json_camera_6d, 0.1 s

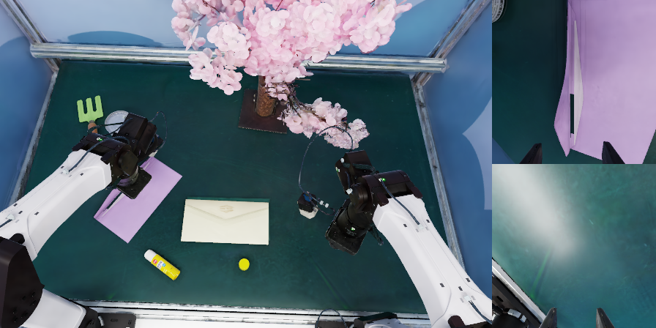R 204 166 733, -8 52 85, 55 -69 47, 31. L -291 39 804, -30 19 93, 78 62 12, 45. Camera 843, 2 -41 -91
{"right": {"position": [0.204, 0.166, 0.733], "rotation": [-0.832, -0.506, 0.229, 0.549, -0.689, 0.473], "gripper": 0.031}, "left": {"position": [-0.291, 0.039, 0.804], "rotation": [0.557, -0.760, 0.336, 0.775, 0.621, 0.119], "gripper": 0.045}}

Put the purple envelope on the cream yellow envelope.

{"right": {"position": [0.204, 0.166, 0.733], "rotation": [-0.831, -0.507, 0.229, 0.550, -0.689, 0.473], "gripper": 0.030}, "left": {"position": [-0.305, 0.045, 0.838], "rotation": [0.565, -0.737, 0.370, 0.758, 0.641, 0.120], "gripper": 0.046}}
